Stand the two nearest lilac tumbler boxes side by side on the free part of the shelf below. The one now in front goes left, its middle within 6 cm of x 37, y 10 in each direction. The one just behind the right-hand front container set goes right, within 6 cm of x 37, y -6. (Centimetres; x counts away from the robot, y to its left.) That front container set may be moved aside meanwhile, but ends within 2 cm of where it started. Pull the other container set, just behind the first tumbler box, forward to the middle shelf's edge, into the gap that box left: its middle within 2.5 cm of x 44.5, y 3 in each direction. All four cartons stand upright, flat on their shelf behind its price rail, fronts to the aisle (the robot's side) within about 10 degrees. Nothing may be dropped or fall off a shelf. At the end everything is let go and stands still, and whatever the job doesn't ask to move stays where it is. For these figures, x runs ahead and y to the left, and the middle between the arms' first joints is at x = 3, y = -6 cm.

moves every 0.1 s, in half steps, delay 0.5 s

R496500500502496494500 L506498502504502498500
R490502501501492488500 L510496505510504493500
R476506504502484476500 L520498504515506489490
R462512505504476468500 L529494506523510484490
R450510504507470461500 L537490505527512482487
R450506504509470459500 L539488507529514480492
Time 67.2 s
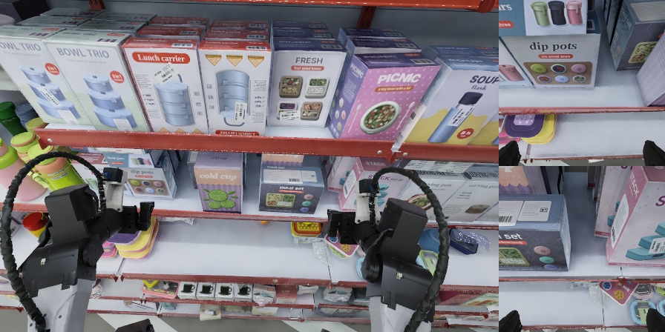C545 R564624334504554584600499495093 L427626342504555583600501494093

R448504506509470459500 L541488509529516480488
R448506508511470459500 L543488509529516480492
R450508508511470459500 L543486509531518480488
R450508508513472459500 L543486507531518482492
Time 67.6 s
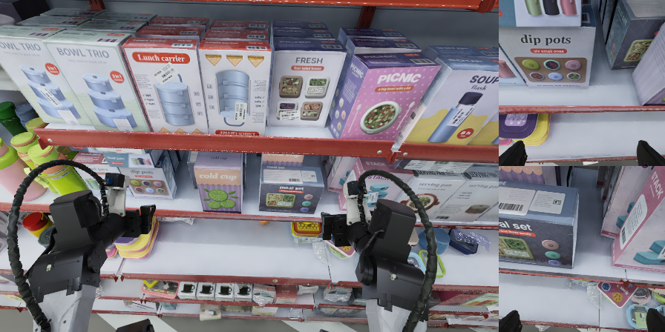C545 R559627334502554584599490505093 L429629341508552585600497493082

R448504508515472459500 L542484505531518482488
R448502508517472459500 L544482505531518482492
R449502510517472459500 L542482505531520484488
R451502510519472458500 L542482503529520484492
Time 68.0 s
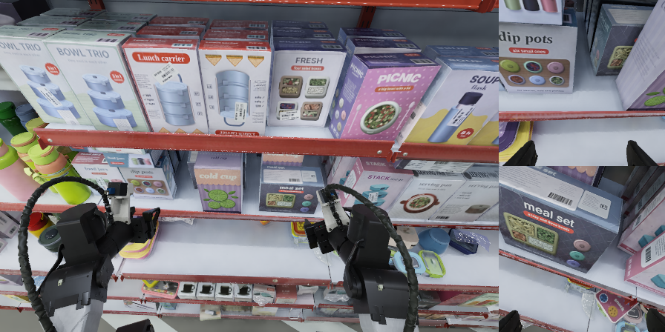C545 R549629334494552585593472523093 L434632341516544589598488488067

R447502510519472458500 L540480501531520484488
R447500510521472460500 L542480501531520486492
R445500510521472460500 L542482499531520486488
R445500510523472460500 L544478499531522486492
